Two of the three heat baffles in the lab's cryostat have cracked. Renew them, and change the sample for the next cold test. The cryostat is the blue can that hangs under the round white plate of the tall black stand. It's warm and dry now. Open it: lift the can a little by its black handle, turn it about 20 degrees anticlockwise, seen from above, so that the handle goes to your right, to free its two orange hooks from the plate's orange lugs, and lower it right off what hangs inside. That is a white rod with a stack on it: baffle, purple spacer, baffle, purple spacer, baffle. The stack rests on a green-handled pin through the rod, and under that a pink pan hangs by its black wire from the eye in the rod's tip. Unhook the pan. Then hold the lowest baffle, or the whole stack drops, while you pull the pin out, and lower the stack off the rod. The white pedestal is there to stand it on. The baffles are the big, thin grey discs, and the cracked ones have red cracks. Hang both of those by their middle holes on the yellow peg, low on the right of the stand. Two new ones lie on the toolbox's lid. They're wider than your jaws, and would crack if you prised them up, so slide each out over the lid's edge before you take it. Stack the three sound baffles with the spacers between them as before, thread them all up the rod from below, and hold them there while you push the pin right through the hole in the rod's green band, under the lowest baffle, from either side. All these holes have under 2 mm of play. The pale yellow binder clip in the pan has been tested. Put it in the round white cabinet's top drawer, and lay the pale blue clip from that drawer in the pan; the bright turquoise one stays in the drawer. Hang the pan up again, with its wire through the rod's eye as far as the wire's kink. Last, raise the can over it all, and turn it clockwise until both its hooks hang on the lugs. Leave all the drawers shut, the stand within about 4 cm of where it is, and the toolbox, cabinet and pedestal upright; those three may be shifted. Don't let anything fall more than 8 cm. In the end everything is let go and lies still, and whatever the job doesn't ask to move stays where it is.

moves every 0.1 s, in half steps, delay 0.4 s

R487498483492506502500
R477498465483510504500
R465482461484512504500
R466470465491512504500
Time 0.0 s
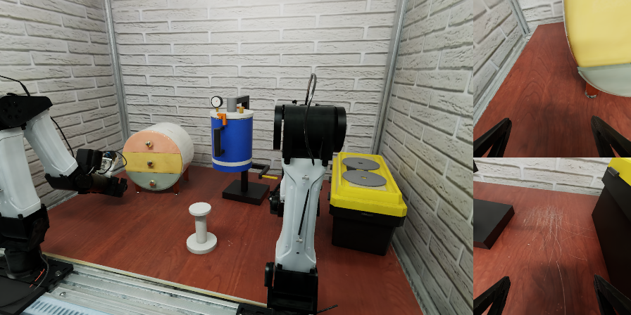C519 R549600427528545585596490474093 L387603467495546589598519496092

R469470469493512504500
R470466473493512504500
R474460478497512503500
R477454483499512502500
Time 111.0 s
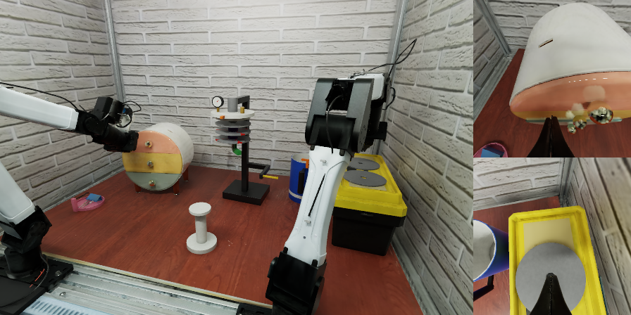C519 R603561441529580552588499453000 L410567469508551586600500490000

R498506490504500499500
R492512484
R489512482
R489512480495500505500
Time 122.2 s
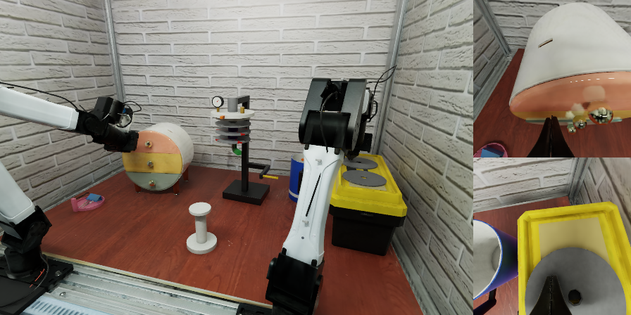C519 R596570448529578555588501453000 L410567469508551586600500490000

R480484454481504507500
R484456463485502506500
R495432479496502499500
R498446486
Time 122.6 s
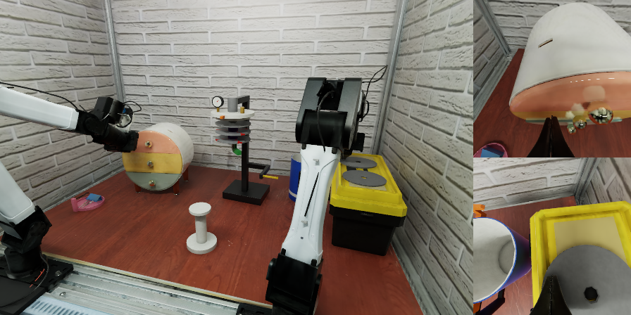C519 R592570449528578556589501454000 L410567469508551586600500490000

R498484484494502500500
R495514479488502503500
R497514480488502503500
R498510486492502500500
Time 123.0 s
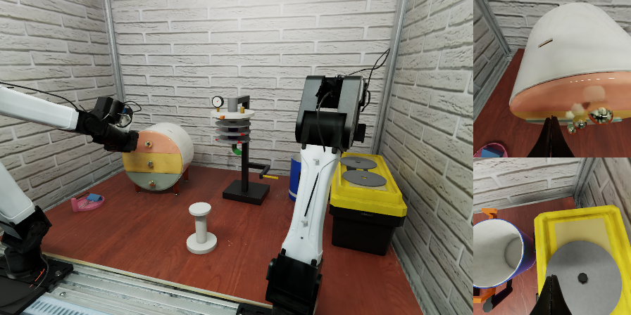C519 R590561448528579555589501454000 L410567469508551586600500490000

R501508487494502500500
R501506489
R500504492
R500504494
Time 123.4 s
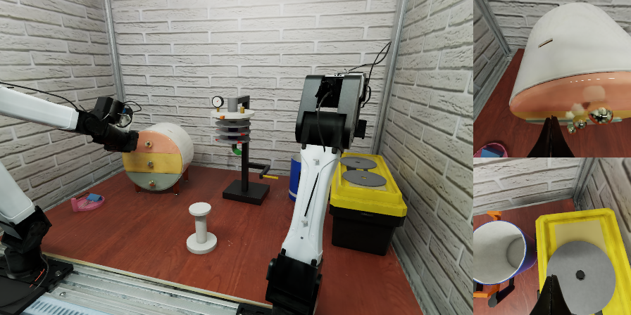C519 R590560447527579554589501454000 L410567469508551586600500490000

R501502496
hold
hold
hold
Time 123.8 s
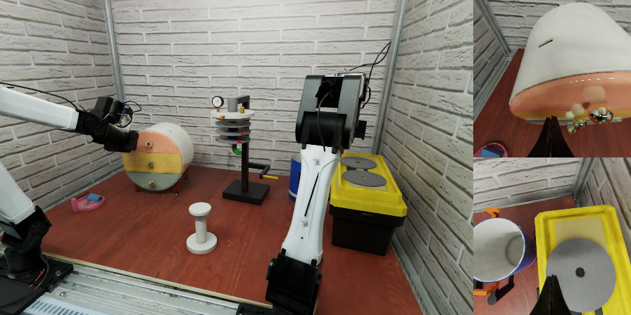C519 R590560446527580553589501454000 L410567469508551586600500490000

R515502492498496500500
R528504489498494500500
R530504488498492500500
R535500491
R531496498
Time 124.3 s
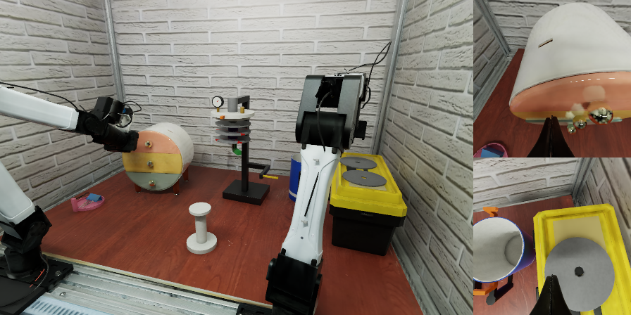C519 R590560446527581552589500454000 L410567469508551586600500490000

R524494504504496501500
R520492505504496501500
R517494504
R520494505505498503500
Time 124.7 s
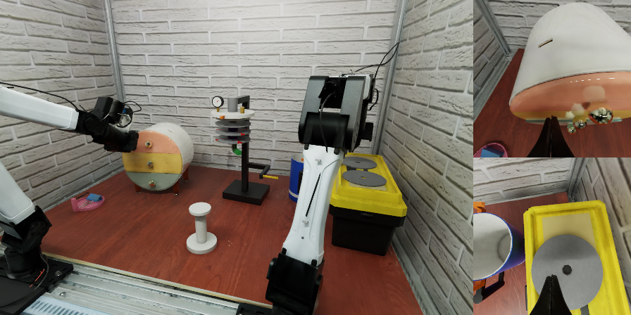C519 R594562443528582550589498454000 L410567469508551586600500490000

R521494503
R517496504
R512494505
R504496507
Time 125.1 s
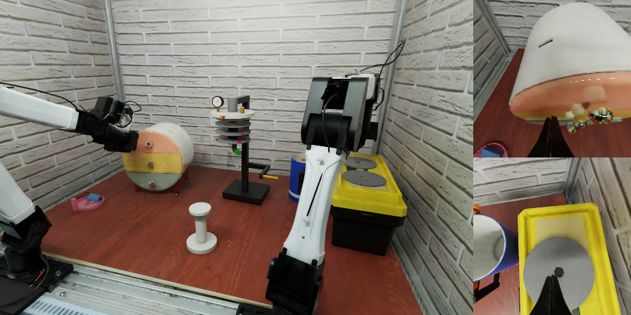C519 R597561442528582551589498454000 L410567469508551586600500490000

R502494508
R502496508
R502496508
R503496505
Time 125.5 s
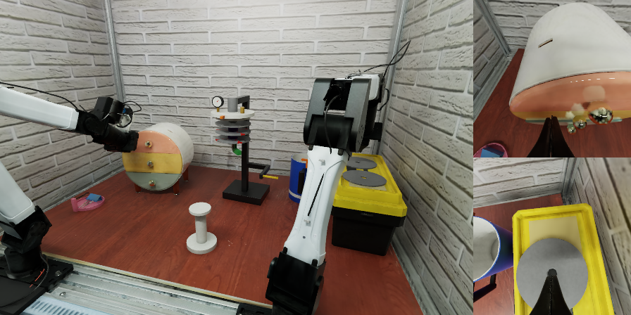C519 R600561442528582551589498454000 L410567469508551586600500490000

R503498503
hold
hold
hold
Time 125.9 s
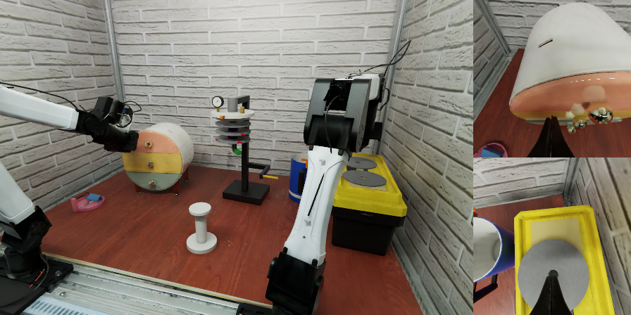C519 R600561442527581552589499455000 L410567469508551586600500490000

hold
R507510504503500497500
R513520509507500494500
R514536505505500495500
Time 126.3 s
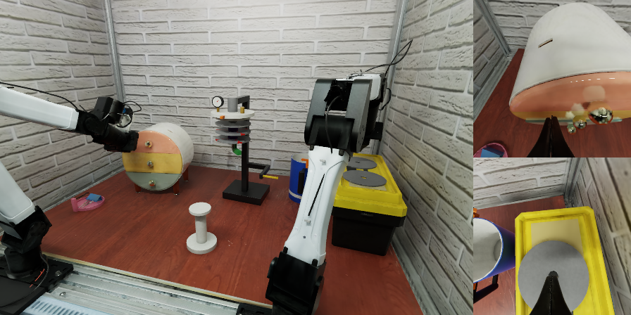C519 R600561443526581552589500455000 L410567469508551586600500490000

R510544498
R507526496503502497500
R503508497505502497500
R501500496505500497500
R496506493
R495506489
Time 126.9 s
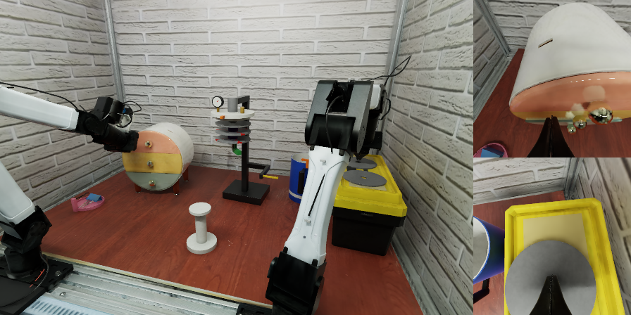C519 R601569443525582551589500455000 L410567469508551586600500490000

R495504487
R489504488498502500500
R485504489
R480504493
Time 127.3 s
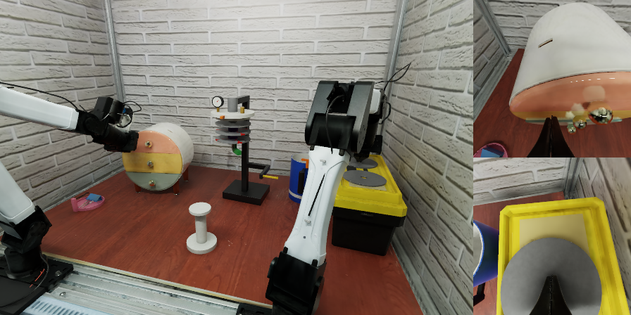C519 R602571444526580553589500455000 L410567469508551586600500490000

R475504492496504501500
R467504494496506501500
R456504499496506501500
R447504501496504501500
R444506500496504501500
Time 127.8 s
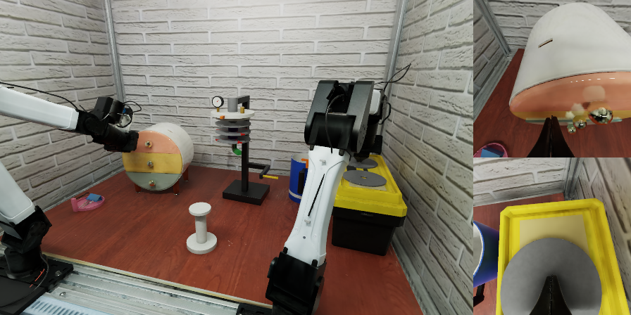C519 R602571444527580554590500455000 L410567469508551586600500490000

R446506497495504503500
R448506497495502503500
R461506491495502503500
R471506485494504501500
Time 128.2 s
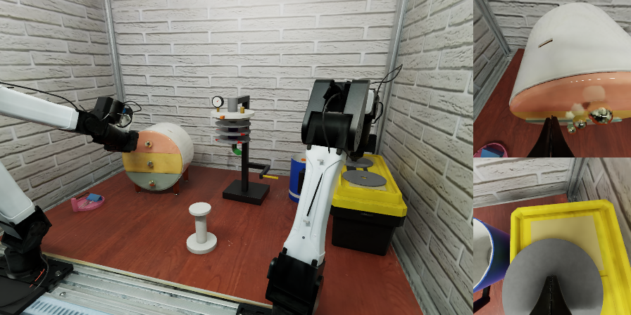C519 R598570446528579554589500455000 L410567469508551586600500490000

R477492473489504505500
R474478463485504508500
R478450471491504504500
R489426488500504498500
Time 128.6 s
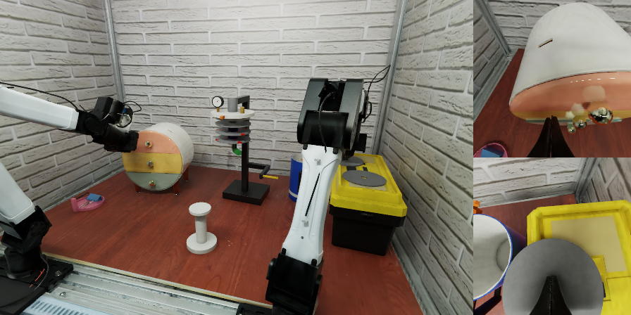C519 R593570449527579555590500456000 L410567469508551586600500490000

R493440496
R495468495
R491502490494504501500
R493510489492504502500
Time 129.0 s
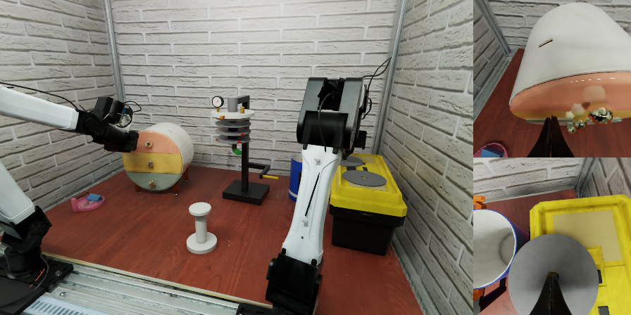C519 R591566446525581552590500456000 L410567469508551586600500490000

R494506493496504501500
R497504495
R498502499
hold
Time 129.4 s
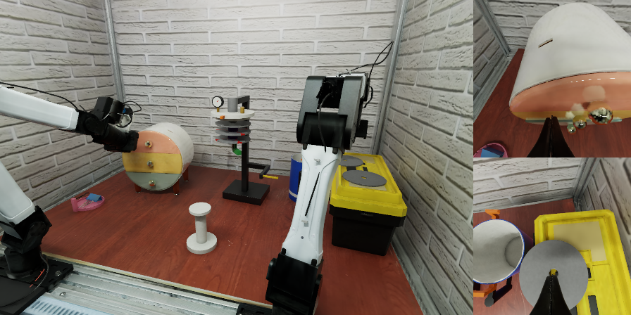C519 R591560447526580554590500456000 L410567469508551586600500490000

R499502496
R499502496
R499502496
hold
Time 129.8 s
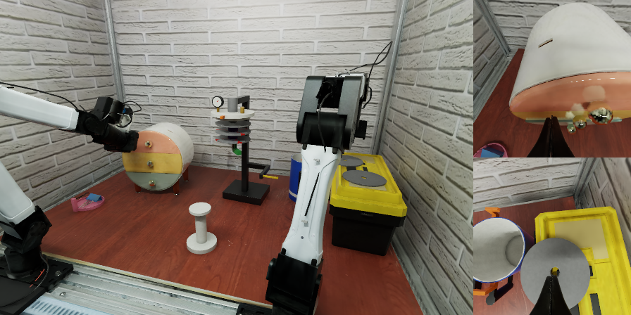C519 R590560447526580553590500455000 L410567469508551586600500490000

hold
hold
R500496500
R500494500
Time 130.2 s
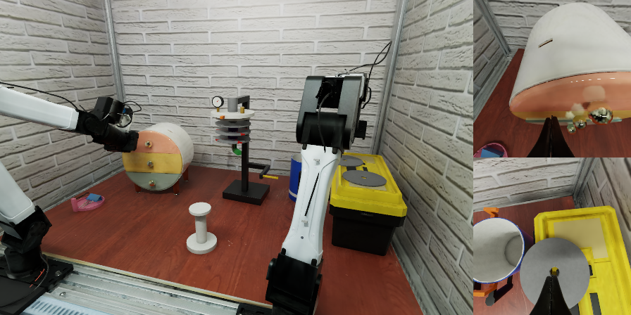C519 R590561446527581553589500455000 L410567469508551586600500490000

R500494500
R497496474498500500500
R497498447493502504500
R496496420491502504500
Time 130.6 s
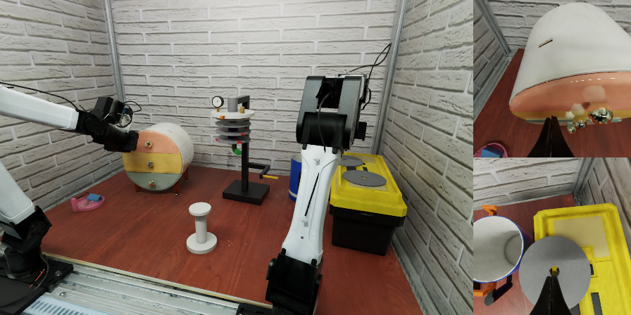C519 R590561446526581552589500455000 L410567469508551586600500490000

R501484407493504504500
R503484398493504504500
R501486432
R495492439495500503500
R494498444493498506500
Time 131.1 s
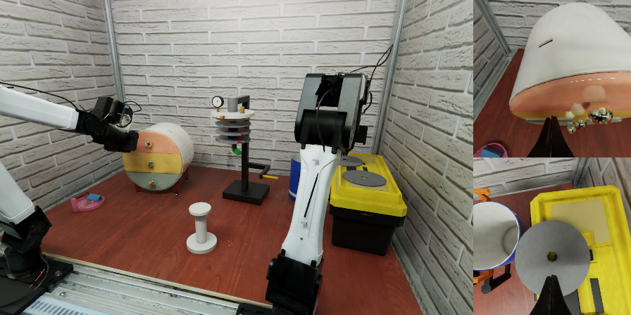C519 R589564439525584548588500453000 L410567469508551586600500490000

R492502436491498506500
R495494441495500505500
R496492452
R494492462499498504500
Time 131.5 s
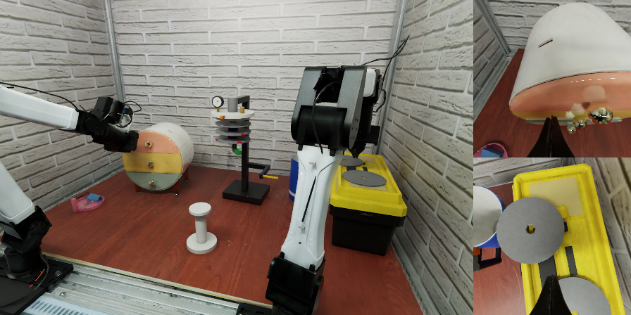C519 R590562427527586544586499450000 L410567469508551586600500490000

R494494469
R497496474499498502500
R495496474
R496494476500500502500
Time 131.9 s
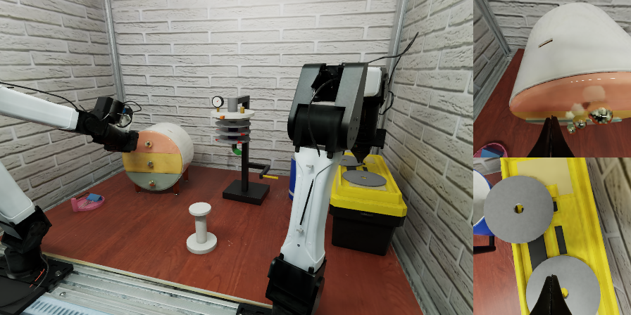C519 R590562418526588541585499448000 L410567469508551586600500490000

R498492476
R498492476
R497492482
R495494489
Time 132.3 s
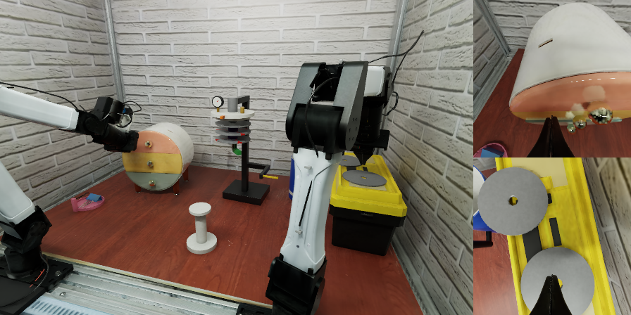C519 R590562415526588540585499447000 L410567469508551586600500490000

R495496495
R493496496
R493496496
R493496496
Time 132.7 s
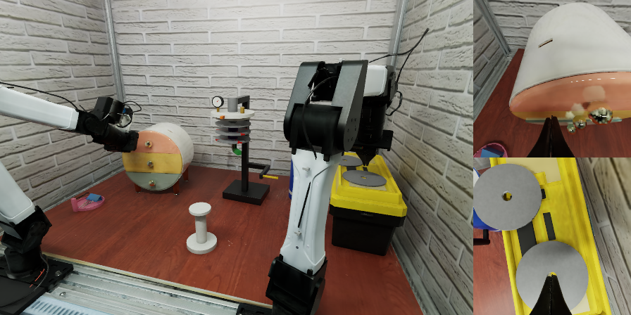C519 R591562412527588539584498446000 L410567469508551586600500490000

R495496495
R497496497
hold
hold
hold
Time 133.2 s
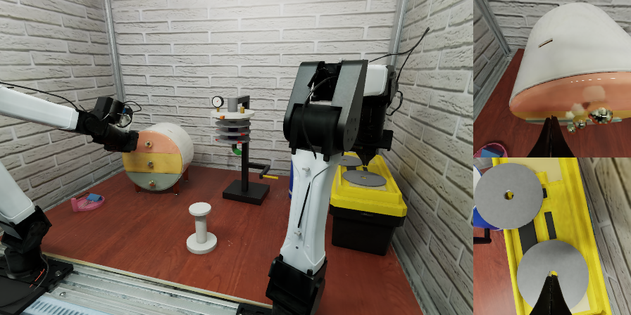C519 R591561412526588540585499447000 L410567469508551586600500490000

hold
hold
R507510502501502498500
R514524505505500495500
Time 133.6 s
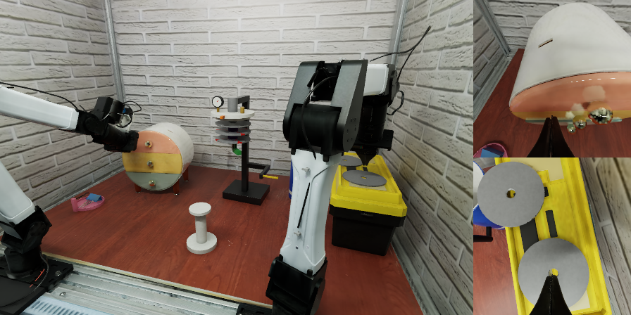C519 R590561412525588540585500447000 L410567469508551586600500490000

R515536502503500497500
R515536500
R514524505503500497500
R510518508505500495500
R506514507503500497500
R503516505
R503510505
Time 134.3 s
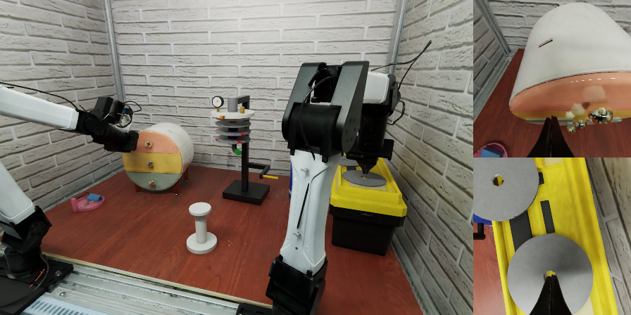C519 R591568410524589539585500447000 L410567469508551586600500490000

R503510503
R499510504
R493510506498504500500
R487510507
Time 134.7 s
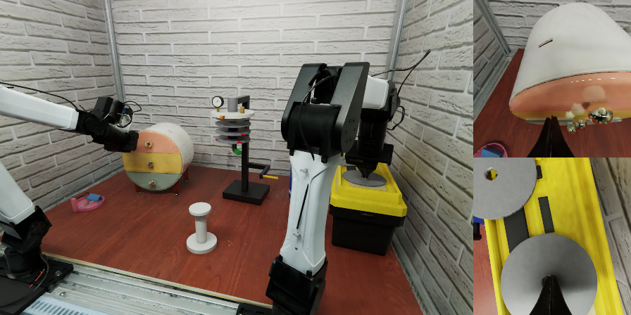C519 R591570410525588540585500447000 L410567469508551586600500490000

R484508508
R476508510
R470504512500506498500
R464504511500506498500
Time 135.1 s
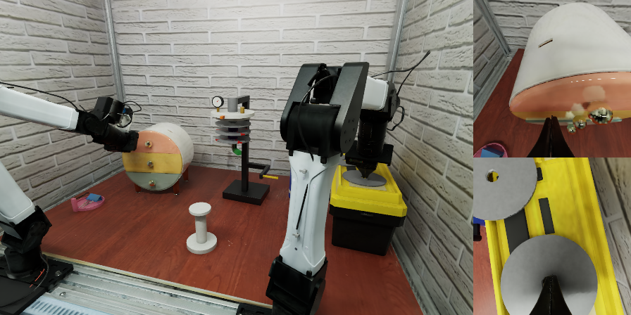C519 R591570410525588540585500447000 L410567469508551586600500490000

R464504513500506498500
R465504517
R468504519500504498500
R479504514
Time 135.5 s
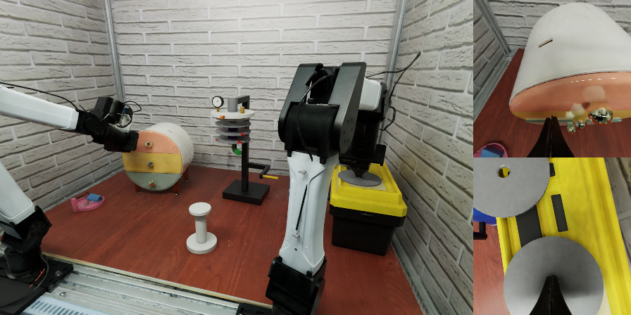C519 R586571412524588540585501447000 L410567469508551586600500490000

R491504506
R496488493496506499500
R494472485490504502500
R498446492496504499500
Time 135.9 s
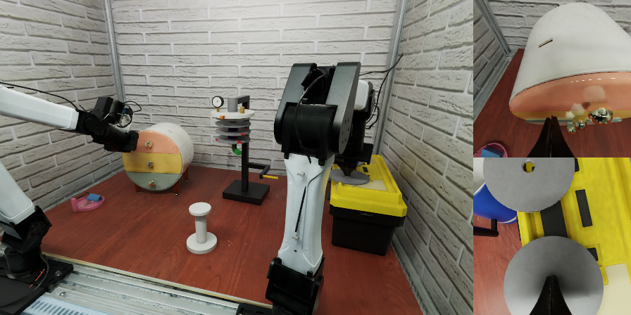C519 R580571414524588540586501448000 L410567469508551586600500490000

R508424506503504495500
R511446510503504495500
R508476506
R504504501494504500500
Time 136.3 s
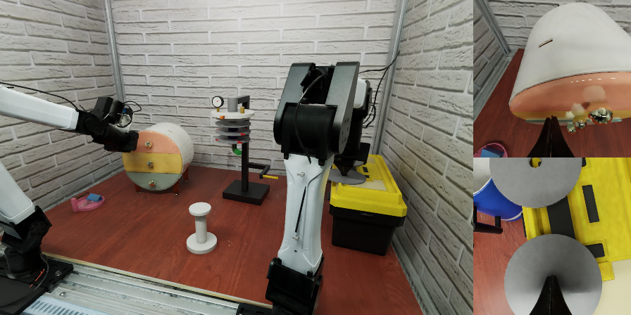C519 R578569414522589539586501448000 L410567469508551586600500490000

R504512501494504501500
R507508504496504499500
R508508506
R508506506
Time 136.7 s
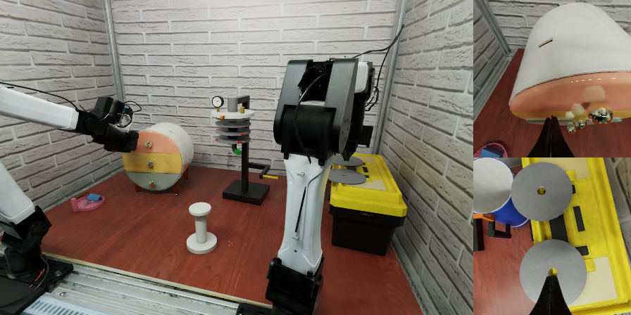C519 R578559415524587543586501448000 L410567469508551586600500490000

R506504507
R503498505
R503496503
R500496502
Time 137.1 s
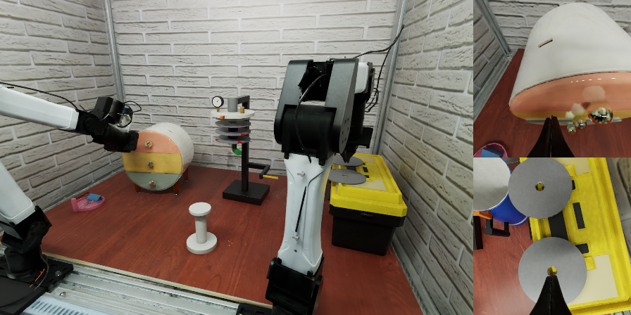C519 R579560414524588541585501448000 L410567469508551586600500490000

hold
hold
R494492510505492486500 L516502481494504485500
R490484519511484470500 L534504464488510470500
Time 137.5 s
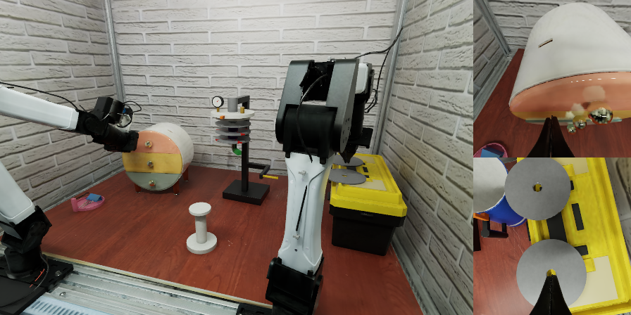C519 R579561415525588540585500447000 L410567469508551586600500490000

R472486520513474462500 L547500451486514462500
R460484512514470457500 L551498442485516458500
R461478508514472459500 L542502448487514464500
R467480508515476461500 L534508456486510470500
R473482509513478464500 L535510460484510471500
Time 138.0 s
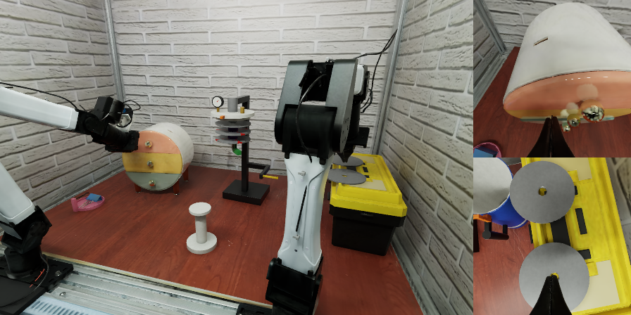C519 R577561417528586542587496450000 L413566467514551585599493488000

R473486509511478464500 L542508456481512468500
R471486509513478464500 L541506459484512469514
R467486508513476464500 L536504464485512473506
R470486505513478464514 L539502465484512471500
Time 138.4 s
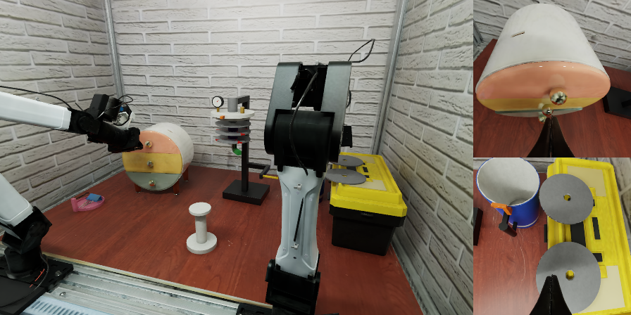C519 R569560418535579551591483463000 L420564462529550582595475482000

R473482507514480465507 L545500466483514467500
R471482507516480465500 L545496468484512469505
R465484509517478463500 L542494471486512470505
R467484506516478465505 L545488474488512470500
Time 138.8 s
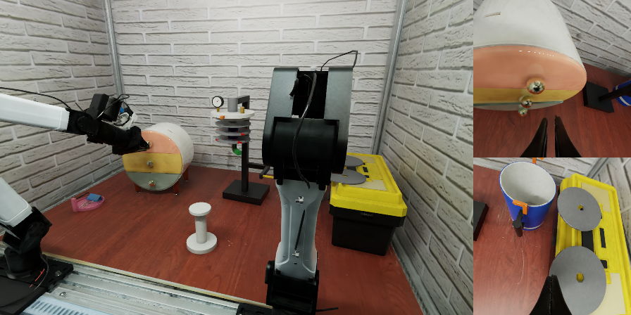C519 R563560419539571558592471474001 L426563457540550577589461478005

R473482507514482467505 L549486475487512466500
R473480509516482465500 L547486475488512468505
R465482507517478463500 L546490478486512470505
R464486505516478465507 L546494480486512470500
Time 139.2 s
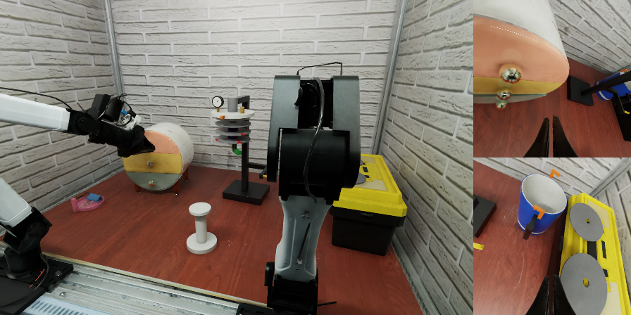C519 R556560420541563566589458484005 L433563453551549570582447477004

R470482505517482469507 L549496481484514471500
R469478506518482466500 L551496481484514471500
R462480506519480462500 L549496481484514471500
R462482504518480464507 L549492481484514471508
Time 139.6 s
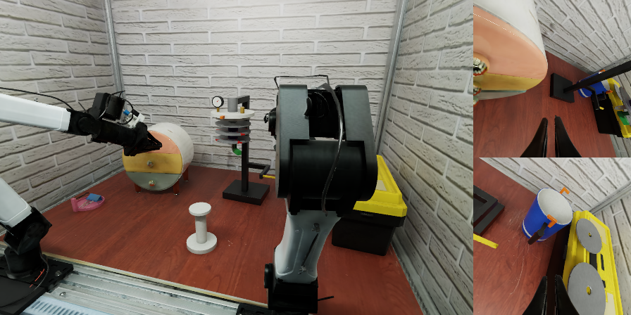C519 R549560422541554574584446493010 L440559450562544565572435475008

R470480504519484468507 L549492481484514471508
R470476504519484468500 L549492481482514471505
R463478501520480466500 L548490479482514471500
R461480500520480466506 L547488482484514471505
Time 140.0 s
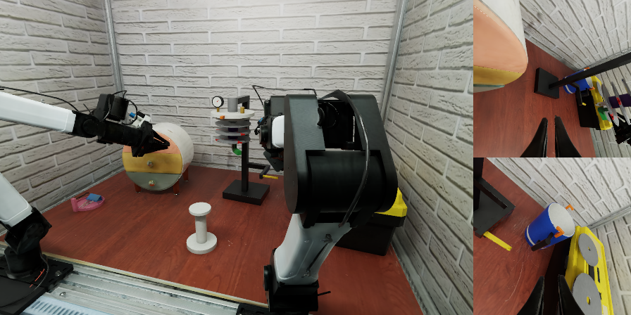C519 R542560423538544581575434500017 L447558448572539558561424476010

R465480499519482468506 L545486482484514471500
R465478501521484468500 L547486482484516471500
R461476500520482466500 L551486481482516471500
R460478498520482466500 L549486481485516473500
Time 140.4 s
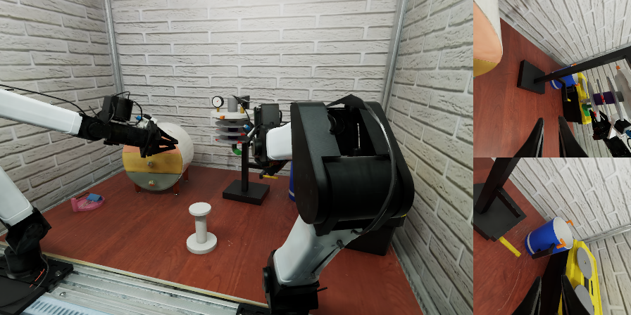C519 R535559424534534587564424505023 L455556446580533550549415479017

R462478497519484468500 L545482482485514473500
R464478497521484468500 L545476482484516471500
R462480497519484468500 L549472481484518469500
R460486496518484466500 L547472484484516471500
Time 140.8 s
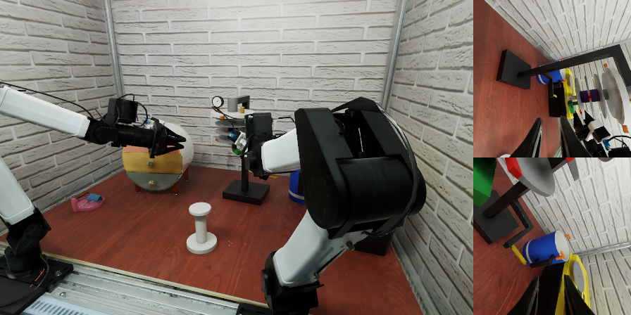C519 R528559424528525593551414508027 L462555444587526542536408483020

R458490496516484467500 L544470485487516472500
R460490496518484466500 L547458484488518468500
R464488495519486468500 L553450482486520462500
R457484494520484464500 L558464483485520467500
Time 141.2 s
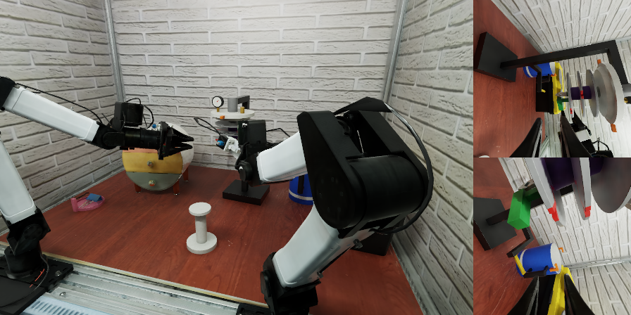C519 R520557425521515596537407507027 L469554441592519534524404489020

R447484493523480461500 L556478484485518475500
R449498493518480464500 L536482489492512484500
R452514492511482470500 L519478493497506488500
R471508491507488480500 L506476499499504490500
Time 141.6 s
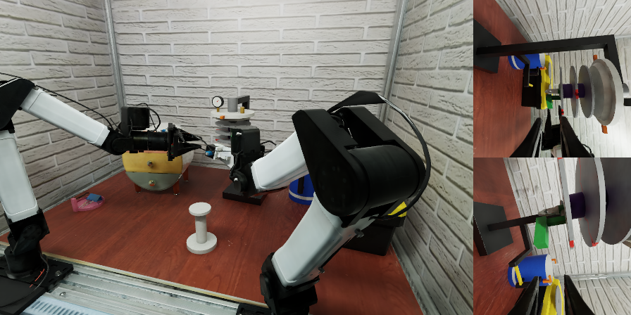C519 R513557425514508599521402505027 L476552439596510526511401497020

R485500491508492490500 L504478499502502491500
R498494492507494494500 L504482499502502493500
R500498492505496497500 L504486501
R500502492503496497500 L504490501
